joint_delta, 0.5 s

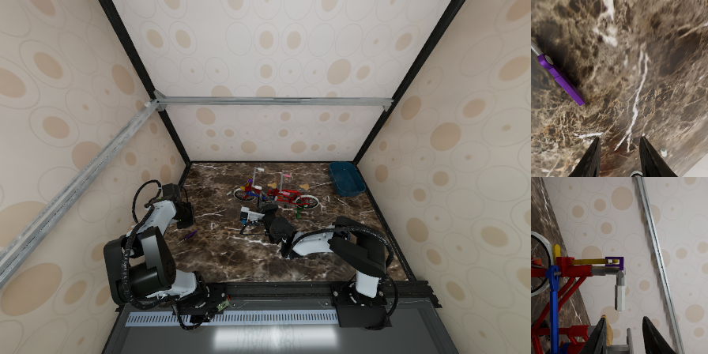R joints 63 113 51 70 44 -83, 326 72 216, 94 32 9, -2 -24 97, 34. L joints 20 86 53 -42 4 -89, 290 400 79, 27 2 -96, 91 32 26, 35. Camera -55 63 793, 65 -1 -76, -1 -100 1

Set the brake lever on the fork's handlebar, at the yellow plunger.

R500500500500500500501 L526526538361445332499
